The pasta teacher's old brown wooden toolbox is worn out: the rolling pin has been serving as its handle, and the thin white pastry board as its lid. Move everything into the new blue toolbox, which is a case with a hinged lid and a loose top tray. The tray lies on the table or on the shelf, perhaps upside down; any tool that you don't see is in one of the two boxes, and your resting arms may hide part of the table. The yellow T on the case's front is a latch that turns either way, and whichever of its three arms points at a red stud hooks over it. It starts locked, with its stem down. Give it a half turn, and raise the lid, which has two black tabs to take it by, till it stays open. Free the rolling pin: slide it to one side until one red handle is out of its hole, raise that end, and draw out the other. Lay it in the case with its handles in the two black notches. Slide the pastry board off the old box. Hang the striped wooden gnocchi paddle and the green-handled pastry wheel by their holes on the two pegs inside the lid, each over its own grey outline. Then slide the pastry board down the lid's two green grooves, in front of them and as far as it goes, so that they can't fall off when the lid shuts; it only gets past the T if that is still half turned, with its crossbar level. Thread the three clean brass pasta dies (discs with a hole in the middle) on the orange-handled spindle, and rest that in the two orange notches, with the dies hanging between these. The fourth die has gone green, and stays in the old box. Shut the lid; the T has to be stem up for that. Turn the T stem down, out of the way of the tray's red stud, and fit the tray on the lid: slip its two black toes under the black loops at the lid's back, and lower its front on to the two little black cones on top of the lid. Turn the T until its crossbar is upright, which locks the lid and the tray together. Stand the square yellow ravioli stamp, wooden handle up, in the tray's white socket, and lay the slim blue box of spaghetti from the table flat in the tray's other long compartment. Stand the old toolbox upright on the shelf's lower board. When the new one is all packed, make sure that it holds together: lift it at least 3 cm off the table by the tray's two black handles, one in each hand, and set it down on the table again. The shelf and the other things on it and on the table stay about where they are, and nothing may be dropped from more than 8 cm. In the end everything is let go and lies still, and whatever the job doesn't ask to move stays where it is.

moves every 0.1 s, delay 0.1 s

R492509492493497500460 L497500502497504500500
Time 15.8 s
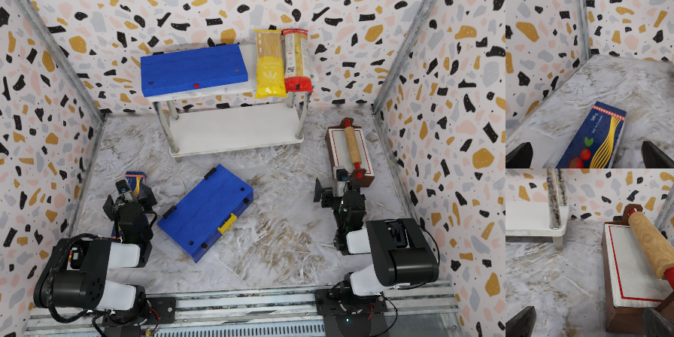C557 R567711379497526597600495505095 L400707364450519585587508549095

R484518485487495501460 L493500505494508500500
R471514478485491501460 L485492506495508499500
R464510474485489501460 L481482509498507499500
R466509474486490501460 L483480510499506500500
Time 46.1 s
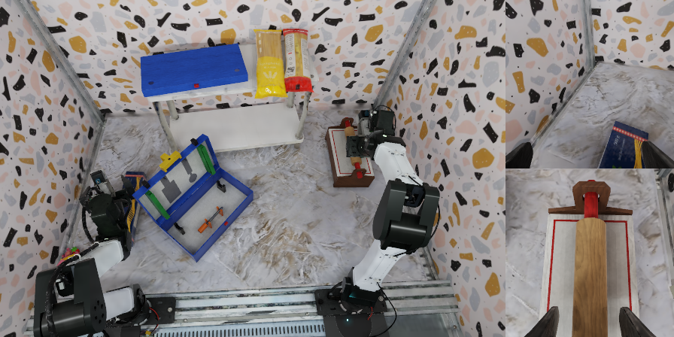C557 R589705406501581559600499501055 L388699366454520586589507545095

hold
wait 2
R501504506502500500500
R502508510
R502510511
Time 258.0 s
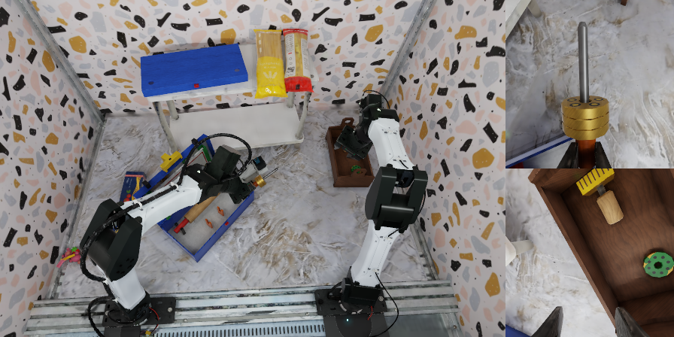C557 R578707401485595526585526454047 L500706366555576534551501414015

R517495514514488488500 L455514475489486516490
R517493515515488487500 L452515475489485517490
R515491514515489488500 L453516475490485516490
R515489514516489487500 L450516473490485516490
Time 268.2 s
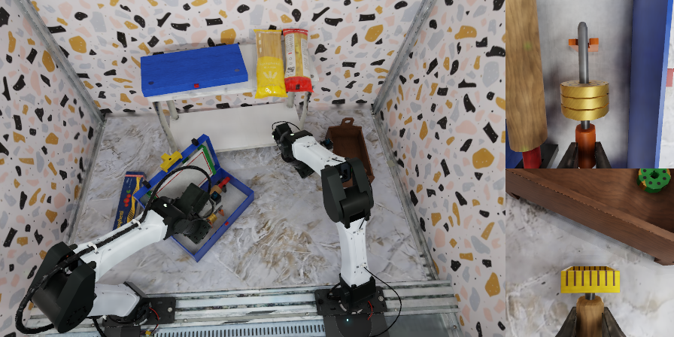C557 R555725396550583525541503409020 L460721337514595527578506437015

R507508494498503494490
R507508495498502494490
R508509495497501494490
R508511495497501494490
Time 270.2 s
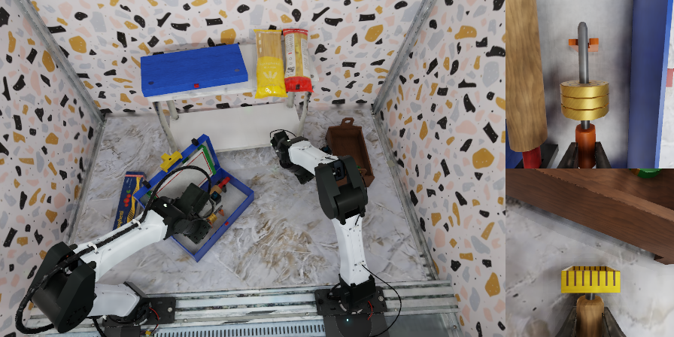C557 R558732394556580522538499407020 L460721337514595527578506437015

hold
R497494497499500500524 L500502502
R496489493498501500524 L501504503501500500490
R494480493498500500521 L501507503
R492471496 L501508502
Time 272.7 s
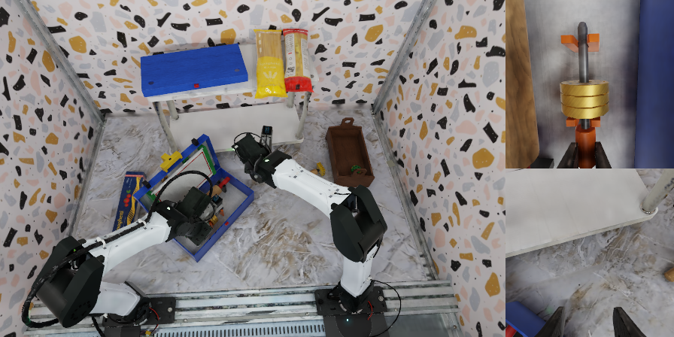C557 R509698388508573568599501487043 L461726338514595528577507437015

R449458502509468507500 L499501498
R449455502509468508500 L499501499
R447451502510468509500 L499501499
R446446502511467509500 L499501498
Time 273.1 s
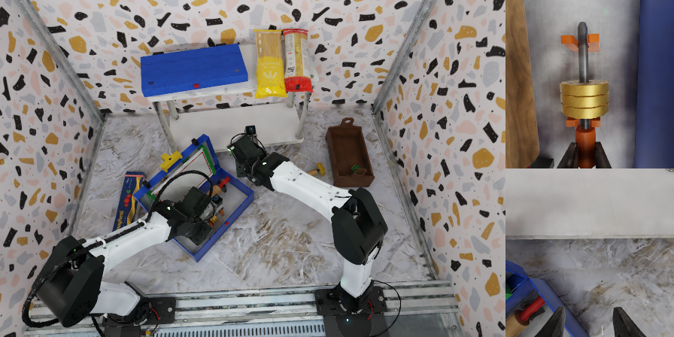C557 R497695386488573567598500517043 L461726338514595528577507437015

R445445501511467510500 L499501498
R445447500511467509500 L499501499
R446449500511467509500 L499501498
R448455500510469508500 L499501499
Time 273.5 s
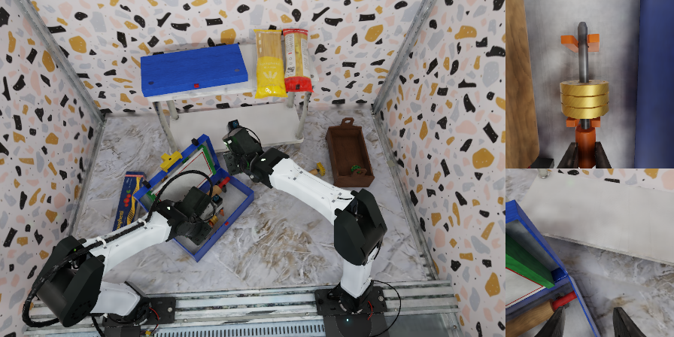C557 R487687385470570565592502540043 L461726338514595528577507437015

R458466501508475507500 L499501499
R463472501507478506500 L499501499
R467474500506481506500 L499501499
R468472501506482506500 L499501499
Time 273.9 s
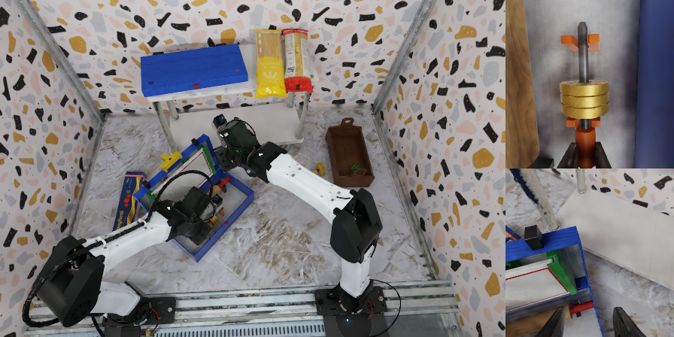C557 R478681385457567560582502557043 L461726338514595528577507437015

R470472500506484507500
R475475500506486507500
R478477499505488506500
R479477501505489506500
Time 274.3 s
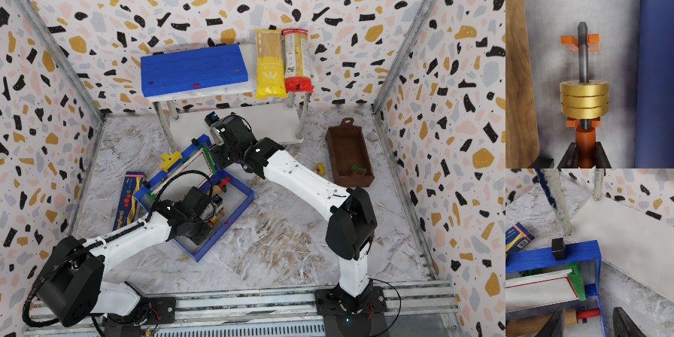C557 R473678384451566557576501565043 L461726338514595528577507437015

R478475502506489507500
R478475501506489507500
R478476501506489507500
R480477501505490507500
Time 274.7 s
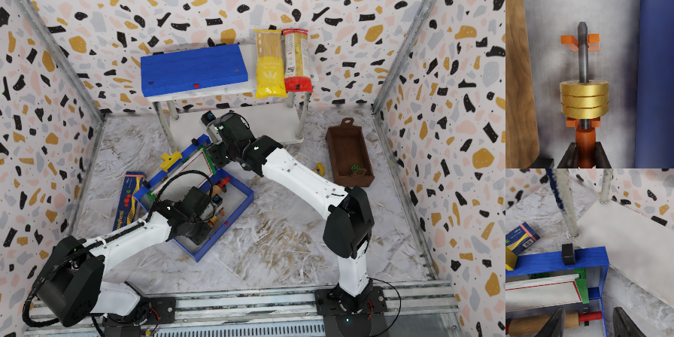C557 R471677385448566555573501568043 L461726338514595528577507437015

R483478501505492507500
R485480501504493507500
R486480501505494507500
R486480501505494507500
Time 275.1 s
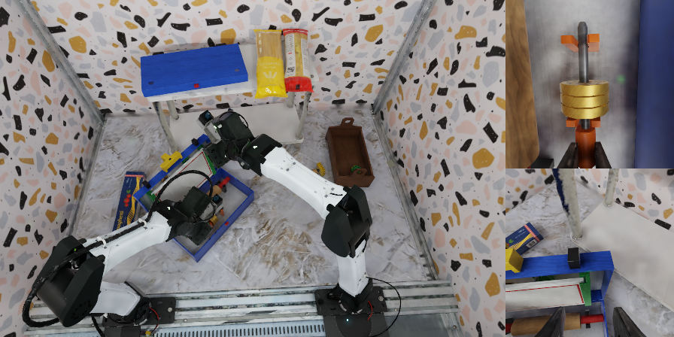C557 R470677384446565553571501570043 L461726338514595528577507437015

R486480501505494507500
R487480502505495507500
R490483503504496505500
R494490502503498503500
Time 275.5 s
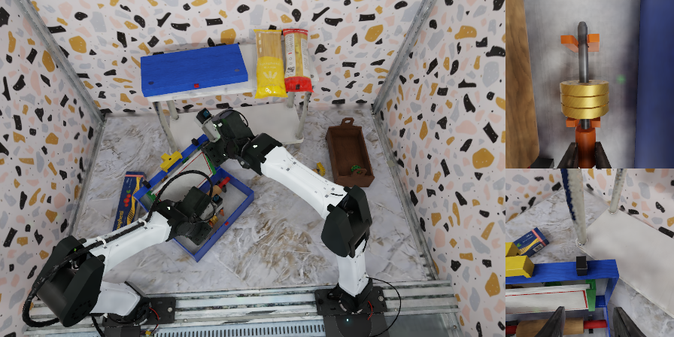C557 R467672384441561553568502573043 L461726338514595528577507437015

R498497501
R500503500
R501504500
R502505499
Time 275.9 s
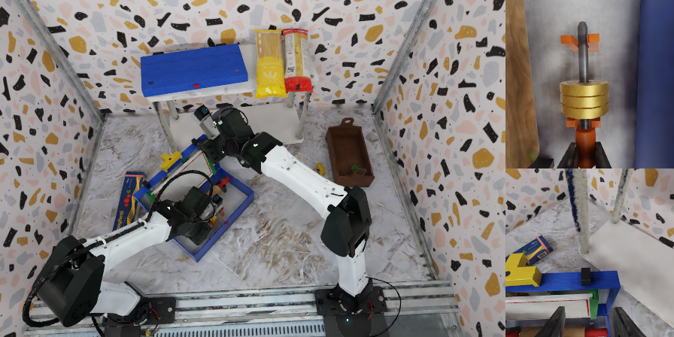C557 R466670385439559553567502574043 L461726338514595528577507437015

R502505499
R502505499
R502505499
R502504500
R502502500
hold
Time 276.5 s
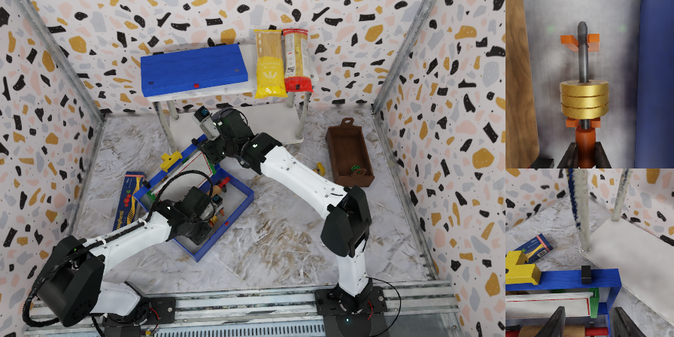C557 R466671385439559553567502574043 L461726338514595528577507437015

hold
R494505505501499500486 L499493499500500500515
R487508510502497499486 L497485498499500500515
R482512514503496499492 L497474498499499500513
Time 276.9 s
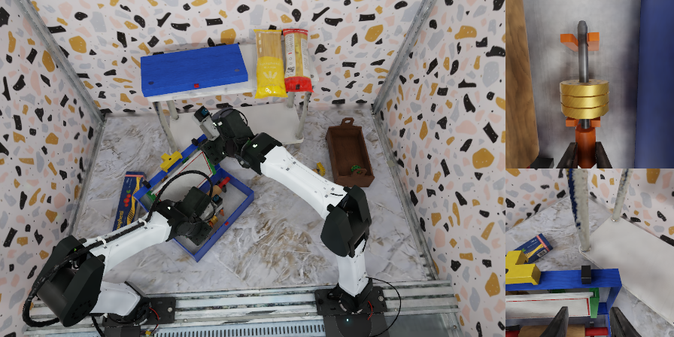C557 R466672385440560553567502574034 L460727336513596526577507437022

R480510515504496500500 L502459504502499497500
R486500509504497501500 L507445506507498493500
R490489505504498503500 L507440502509496491500
R493482503504498504500 L505453500507496492500
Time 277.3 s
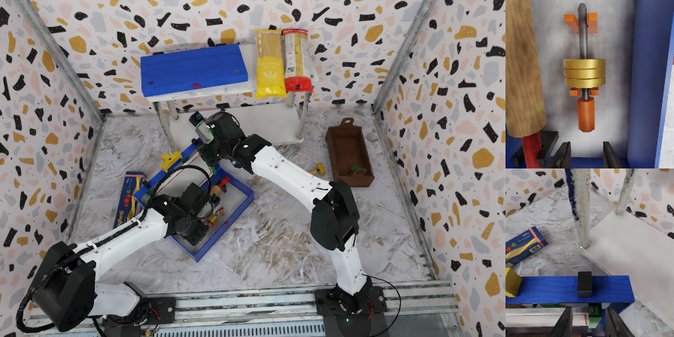C557 R462680388441563551565500576030 L458719334510597523577507437029

R494482503504498504500 L506455496509495490500
R495485503504499503500 L508454492511494488500
R495486502503499503500 L509451491514494486500
R496488502503499503500 L509446492516493485500
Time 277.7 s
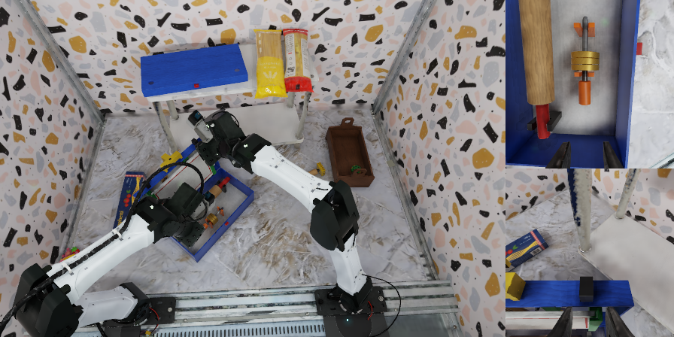C557 R461678388440560552565499576030 L458707329516594530580505440029

R497492501 L508445492516493485500
R498498500 L507447493515493485500
L507448495514494485500
L507453497513494486500
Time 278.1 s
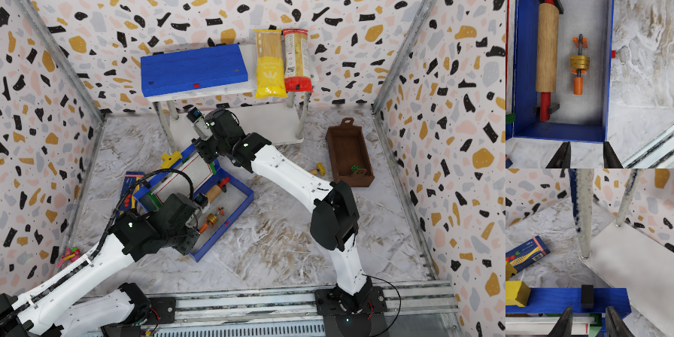C557 R460676389438558553564499576030 L459696324523589540583504444029

L508458499512495488500
L508462500511496488500
L507466503510496489500
L507467504510497489500
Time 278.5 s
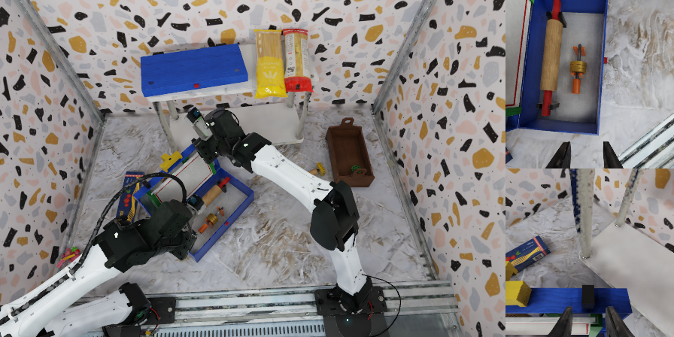C557 R460676389438558553564499577030 L460690322526586545584503445029

L509469504510498489500
L510469503509499489500
L510468503509500489500
L510468503509500489500
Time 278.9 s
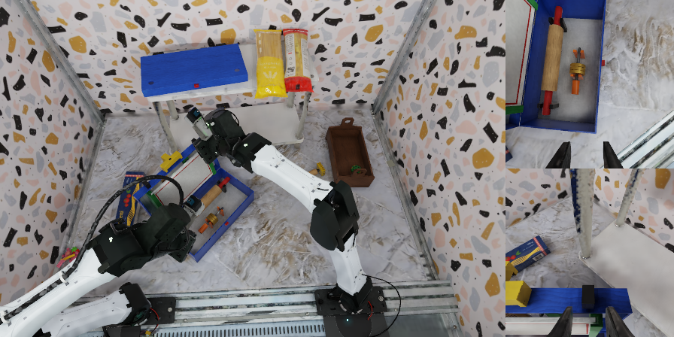C557 R460676389438558553564499577030 L460687320528584547584503445029

L511468503509500489500
L510471504509500489500
L509473506508499490500
L508475507508498490500
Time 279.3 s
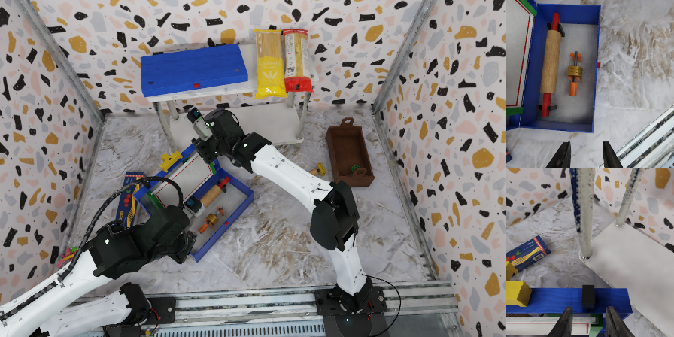C557 R460676389438558553564499577030 L461686320530583548583502444029

L508475507507499490500
L508475506507499490500
L508476506507499490500
L508478506506499491500
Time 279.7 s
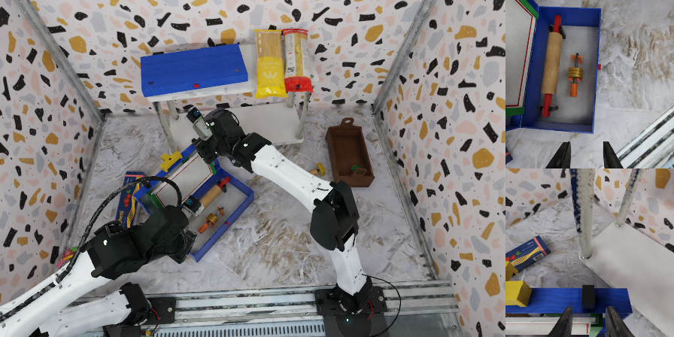C557 R460676389438558553564499577030 L461684320531581549583502445029

L507485505505499494500
L505492504503500497500
L503498502
hold
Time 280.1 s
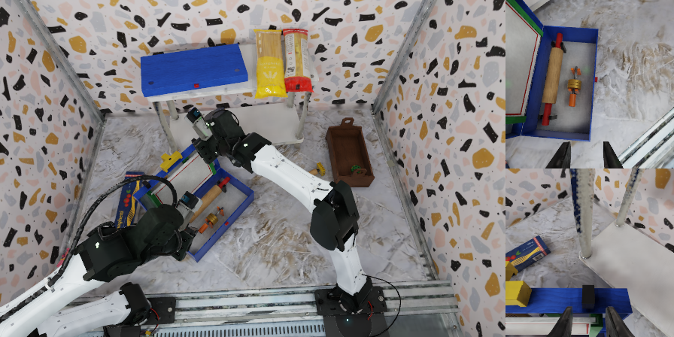C557 R460676389438558553564499577030 L463679321536577553584499445029

hold
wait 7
R497502502
R493503503
R493504503
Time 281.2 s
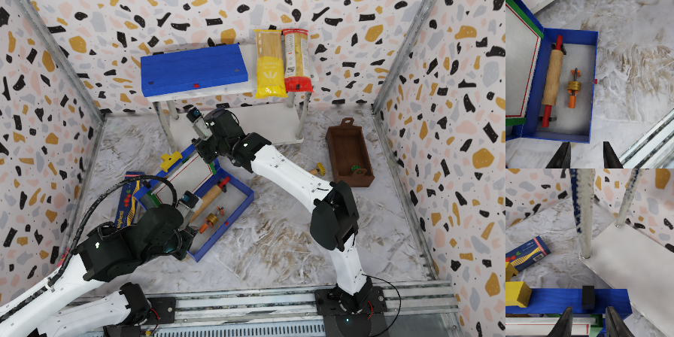C557 R459676389438558553564499577030 L463679321536576554584499445029

R494507503
R495508503499500499500
R496506504
R496506505
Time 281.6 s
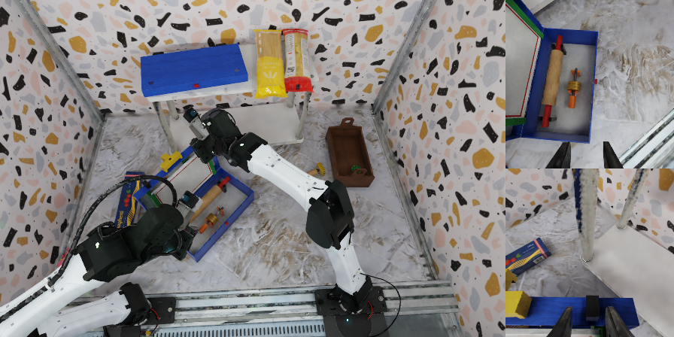C557 R457677390437558552564499577030 L463679321536576554584499445029

R496508504
R496507503
R498507502
R499505501
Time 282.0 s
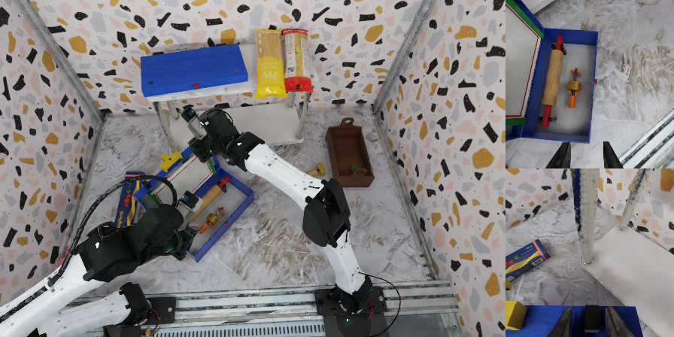C557 R456678391437558552564499577030 L463679321536576554584499445029

R500503500
R500503500
R500503500
R501503500
R501503500
R501503500
R501503500
R501503500
R501502500
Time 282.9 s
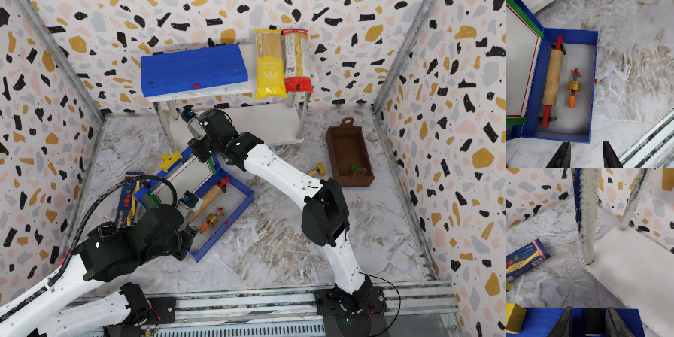C557 R455679391438558552564499577030 L463679321536576554584499445029

hold
R501501500500500500495
R502500500500500500495
R501500500500500500494
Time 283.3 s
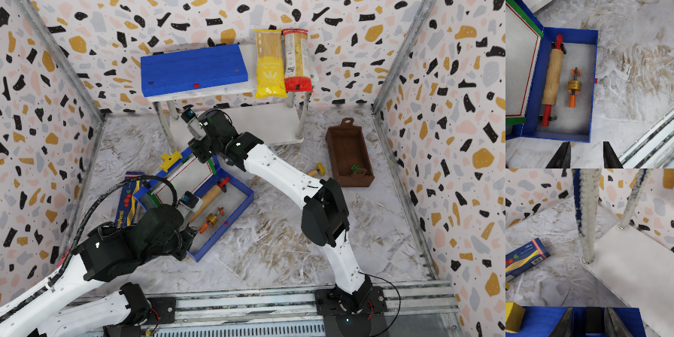C557 R455679391438559552564499577026 L463679321536576554584499445029

R501500500500500500494
R501500501500500500494
R501500500500500500494
R501500501500500500494
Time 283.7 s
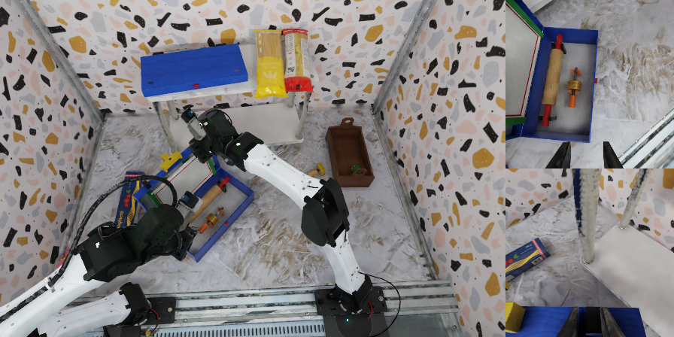C557 R455679391438559552564499577017 L463679321536576554584499445029

R501500501500500500494
R508498495500500500494
R514496489499500500495
R522494482499499499495
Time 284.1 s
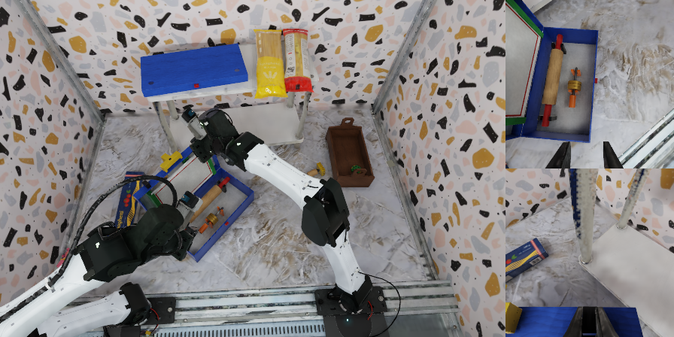C557 R456679391438558553564499577012 L463679321536576554584499445029

R528493475497499498495
R533494469496499496495
R535494466496498495507
R537497464496498495500
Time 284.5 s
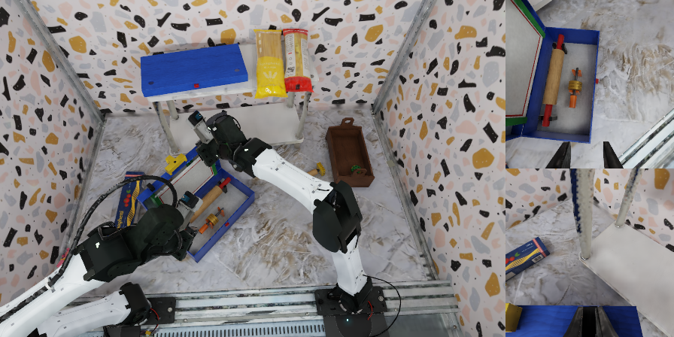C557 R461678388437556554565499576012 L463679321536576554584499445029

R536501464495498494500
R533505467496498495500
R531507469497498496500
R531511470497498496500
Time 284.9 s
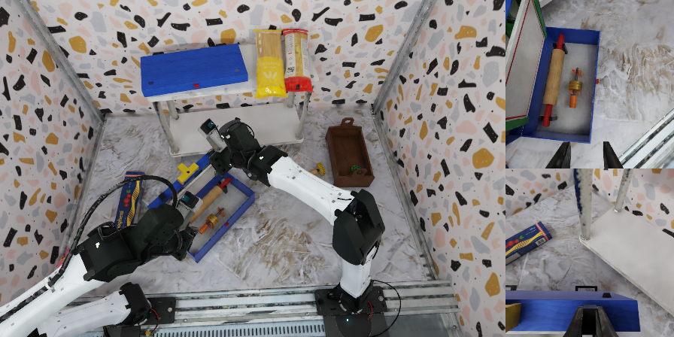C557 R472678378440560552565499576012 L463679321536576554584499445029

R530513471497498496500
R528516473497498496500
R527518474497497496500
R526521475497498496500
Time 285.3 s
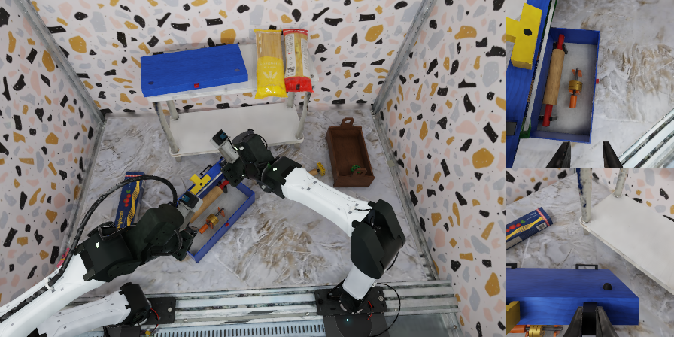C557 R479682372441562552565499576012 L463679321536576554584499445029

R525524476497498496500
R524527478498498496500
R522529479498498496500
R520531481497498496500
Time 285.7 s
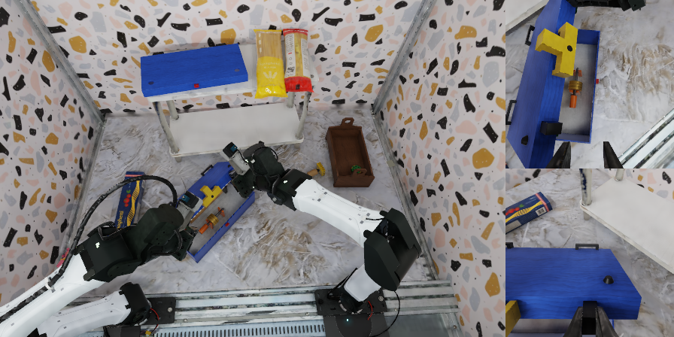C557 R487689366442563551565499576012 L463679321536576554584499445029

R519533483497498496500
R517536485497498496500
R516540486497498496500
R512537489497498496500
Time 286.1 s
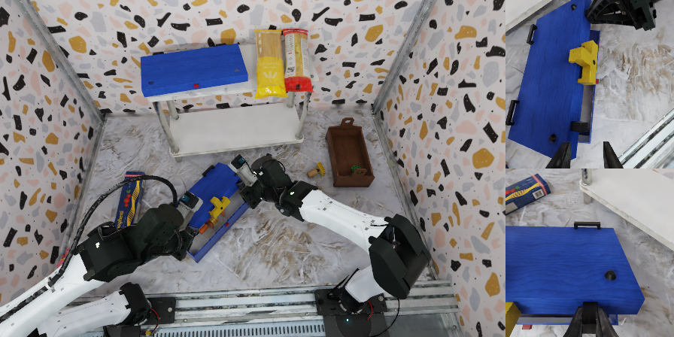C557 R492698362443566549565499576012 L463679321536576554584499445029

R509533492497498497500
R506527495498498497500
R504523496
R503522497
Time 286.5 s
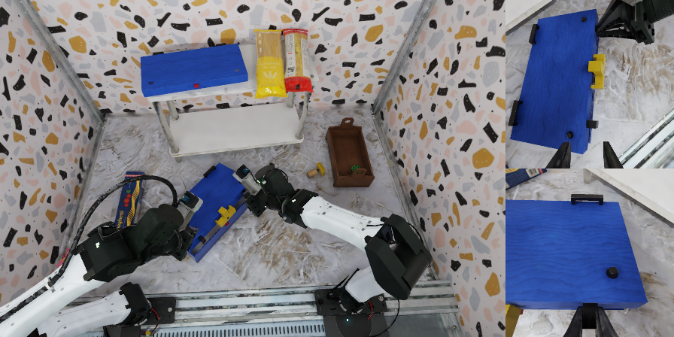C557 R495705360445569547564499577012 L463679321536576554584499445029

R502520498499499498500
R501516498
R500509500
R500507500
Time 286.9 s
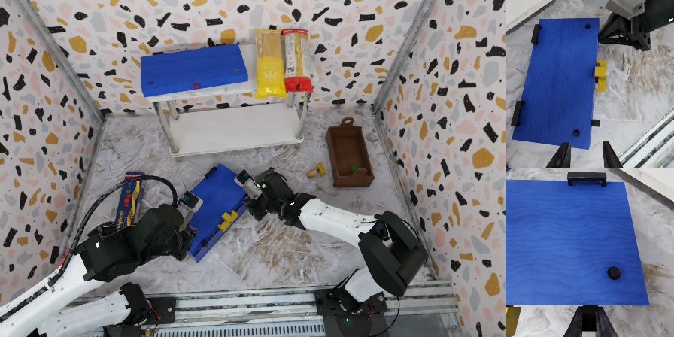C557 R496711359446571546564499577012 L463679321536576554584499445029

R500508500500499500500
R500510500
R500511500
R500507500
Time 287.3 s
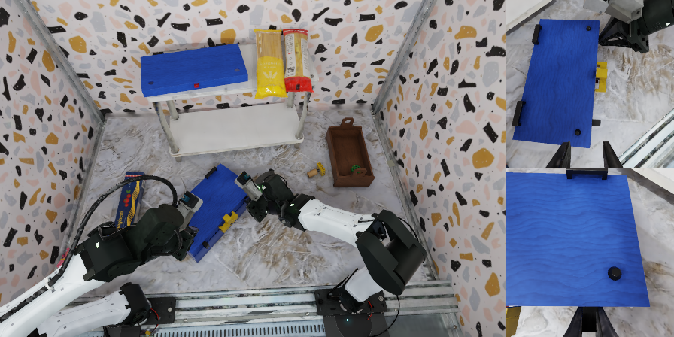C557 R496714358447572545564499577012 L463679321536576554584499445029

R499504500
hold
hold
hold
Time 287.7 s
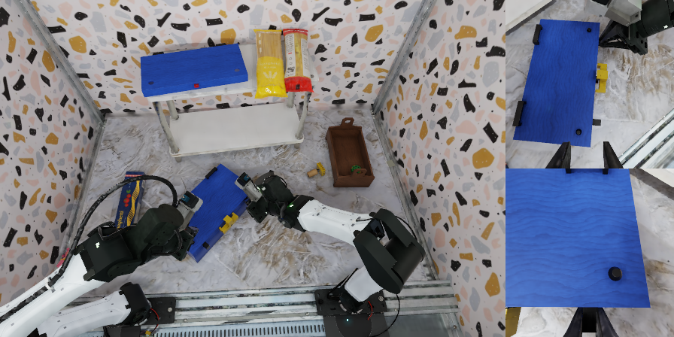C557 R497714358447572545564499577012 L463679321536576554584499445029

R504498495499499499514
R510496491497500497512
R515489487498501496507
R519480484500503497500
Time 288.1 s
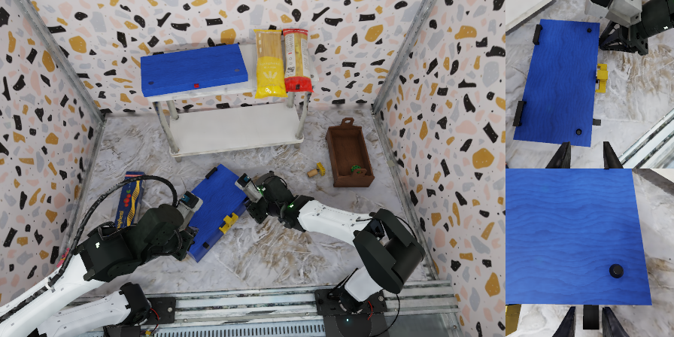C557 R497715357448573544564499577024 L463679321536576554584499445029

R512472475504504495500
R505472465507505492500
R495479459507504491500
R493484462507505490500
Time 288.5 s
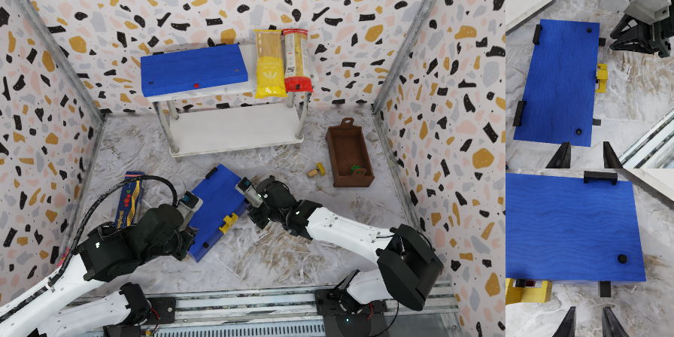C557 R496705347449571547562492578024 L463679321536576554584499445029

R495486470507508491500
R492483474508508493500
R489479478509507496500
R490481483508507497500
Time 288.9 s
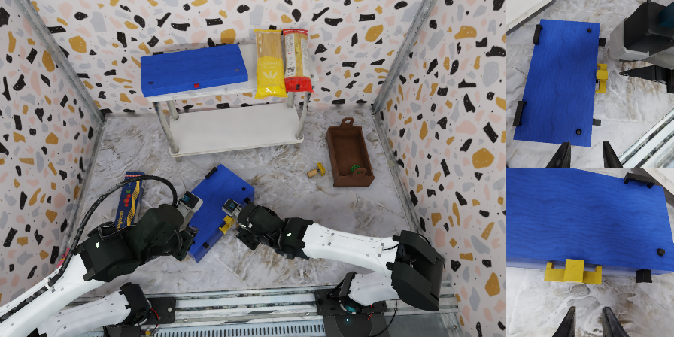C557 R490703334453572551559483579024 L463679321536576554584499445029

R496487491506507498500
R496493496505507498500
R496497498504506498500
R492496497504505498500
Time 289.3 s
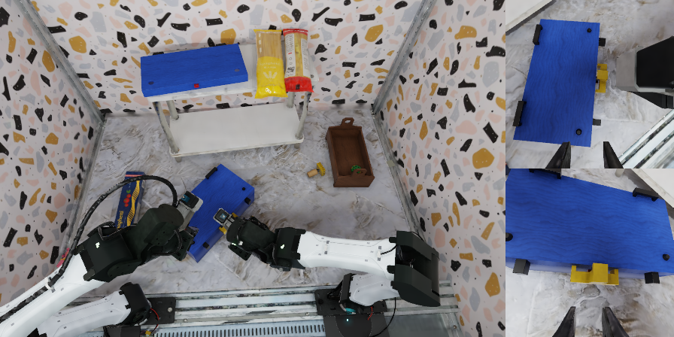C557 R487701330454570555560479577024 L463679321536576554584499445029

R492495498503504499500
R495493500503504500500
R498495504503504500500
R499497506502504500500
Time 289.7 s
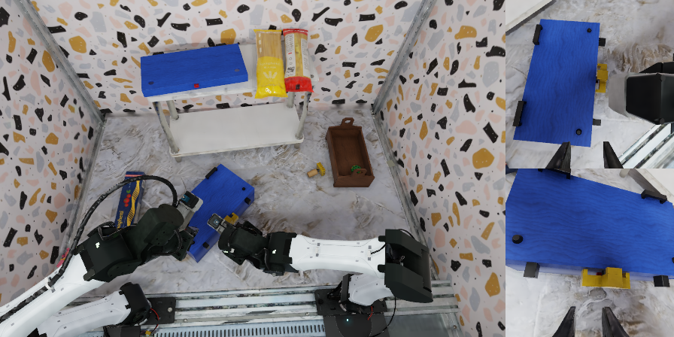C557 R484703328456570556559476577024 L463679321536576554584499445029

R498498508502503500500
R497498509502503501500
R496496508502503502500
R497494507502503502500
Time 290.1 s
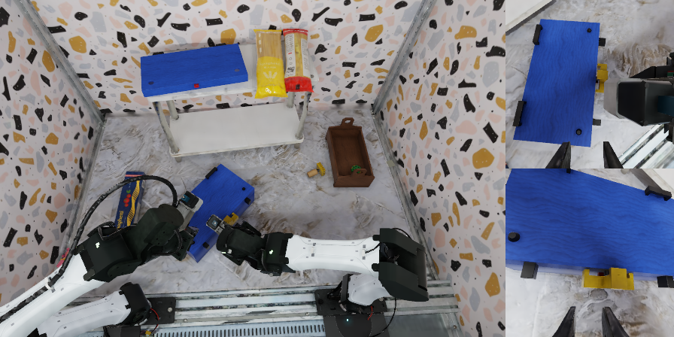C557 R483705328457571556559476577024 L463679321536576554584499445029

R499493507502503502500
R500492506502502501500
R500492506502503501500
R501493506502502501500
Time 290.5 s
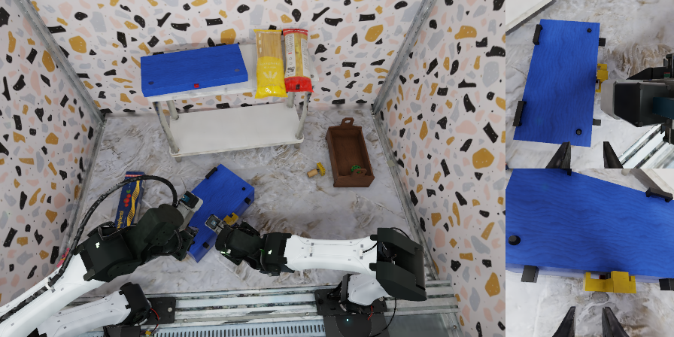C557 R483705328456570556559476577024 L463679321536576554584499445029

R501493505502502501500
R502495504
R501496503
R501497502
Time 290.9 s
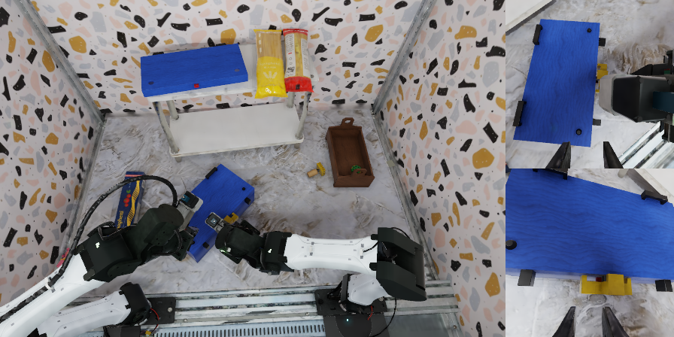C557 R483704329457569557561475576024 L463679321536576554584499445029

R501498501
hold
hold
hold
R499498499500500501476
